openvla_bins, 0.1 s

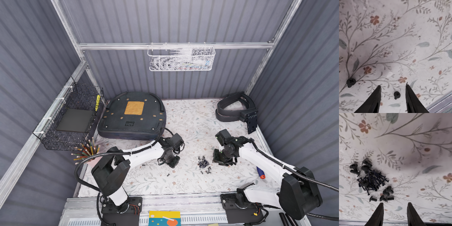R 267 280 833, -16 60 79, 96 29 -3, 33. L 16 287 841, 21 59 78, 80 35 -49, 33. Camera 881, -1 -64 -77

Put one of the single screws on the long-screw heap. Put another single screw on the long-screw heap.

117 130 127 130 129 125 94 115 129 128 131 130 133 95
